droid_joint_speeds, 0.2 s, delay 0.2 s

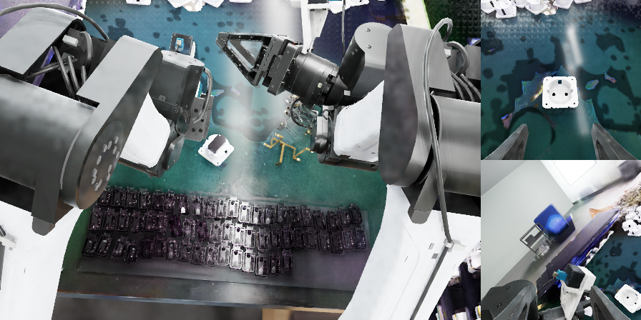R joints -10 119 47 69 -69 39, 440 -81 228, 52 85 -1, 63 -40 -67, 61. L joints -23 127 55 31 -9 -8, 465 -15 56, 75 -16 -64, -21 -98 0, 66. Camera -1 8 699, 48 -16 -86, -8 -99 13

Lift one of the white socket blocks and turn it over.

[0.00, 0.00, 0.00, 0.00, 0.00, 0.00, 0.36, -0.02, -0.01, -0.02, 0.01, 0.00, -0.03, 0.30]
